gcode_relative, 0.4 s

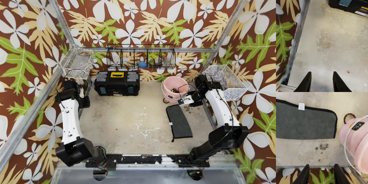R 325 -296 227, 22 6 -97, 94 25 23, 38. L 288 415 259, 39 11 -92, 26 -97 0, 36. Camera -117 66 894, 63 0 -78, 0 -100 0

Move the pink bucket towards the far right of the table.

T1 G91 G1 X-0.3 Y0.0 Z0.2 A0.0 B0.0 C0.0 S37.7
T2 G91 G1 X0.0 Y0.0 Z0.0 A0.0 B0.0 C0.0 S37.1
